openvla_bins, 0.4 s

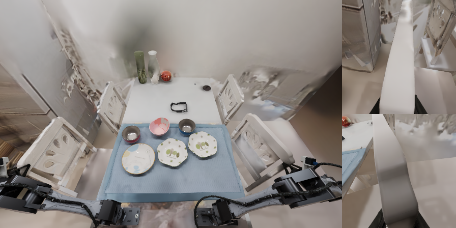R 630 275 796, -12 -44 89, 98 10 18, 33. L -745 269 748, 2 -40 91, 99 -14 -8, 31. Camera 870, 1 -68 -73

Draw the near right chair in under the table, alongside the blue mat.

111 136 121 127 132 136 0 148 135 122 126 134 132 0
